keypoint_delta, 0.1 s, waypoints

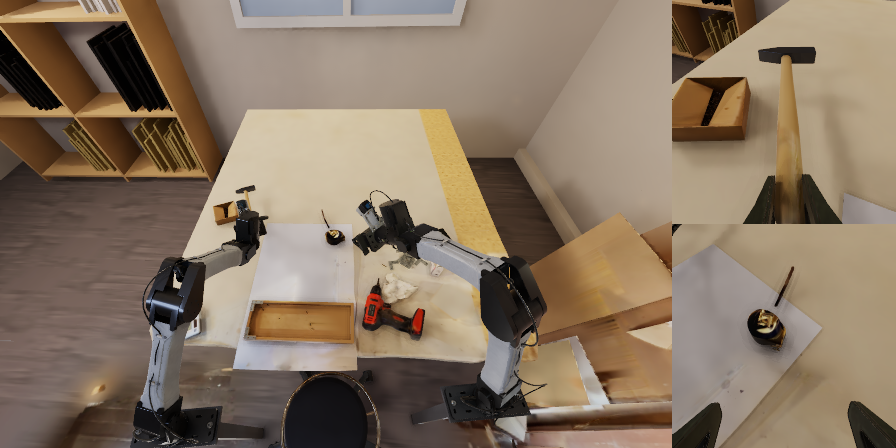R 83 723 532, -49 67 55, 75 0 66, 92. L -343 801 658, -28 41 87, 95 -2 32, 19. Camera 860, -1 78 62, 100 2 0

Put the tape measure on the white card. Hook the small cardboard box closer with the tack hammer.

R500500500497500497504500503 L497525515504502498540499515
